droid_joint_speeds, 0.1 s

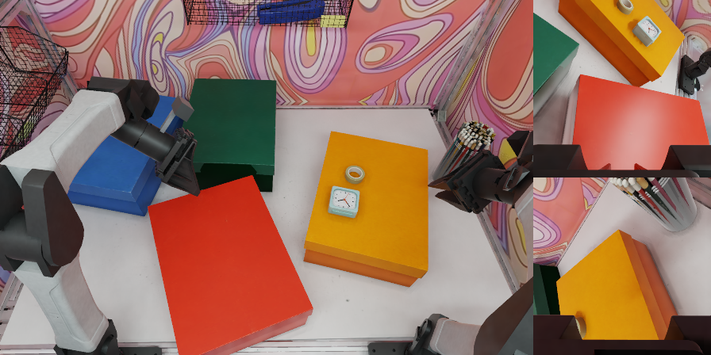R joints -30 71 57 -39 -28 27, 296 -365 181, 70 14 -70, -49 -62 -61, 26. L joints -9 107 97 -79 50 49, 302 146 188, -11 -75 -65, -82 -29 48, 26. Camera -110 3 768, 60 -1 -80, -2 -100 1

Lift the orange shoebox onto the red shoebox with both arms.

[-0.09, 0.22, 0.29, -0.39, 0.08, 0.30, 0.53, -0.29, 0.30, 0.34, 0.20, 0.05, 0.05, 0.54]
